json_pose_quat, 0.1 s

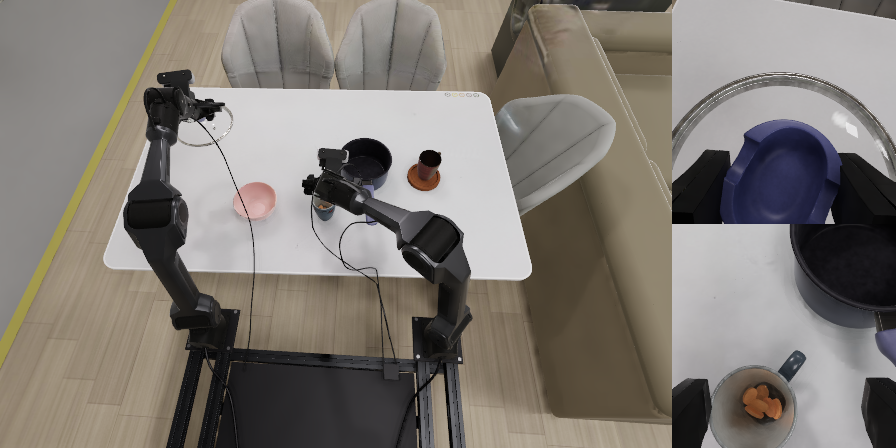R 364 -9 148, 57 1 -82, -5 -100 -4, 79. L 507 359 265, 64 10 -76, 16 -99 0, 52. Camera -193 -46 955, 48 3 -88, 4 -100 -1
{"right": {"position": [0.364, -0.009, 0.148], "rotation": [0.013, -0.953, 0.030, -0.300], "gripper": 0.079}, "left": {"position": [0.507, 0.359, 0.265], "rotation": [0.026, -0.936, -0.077, -0.342], "gripper": 0.052}}

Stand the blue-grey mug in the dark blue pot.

{"right": {"position": [0.351, -0.003, 0.142], "rotation": [-0.017, -0.948, 0.034, -0.316], "gripper": 0.080}, "left": {"position": [0.507, 0.357, 0.265], "rotation": [0.027, -0.936, -0.074, -0.342], "gripper": 0.011}}
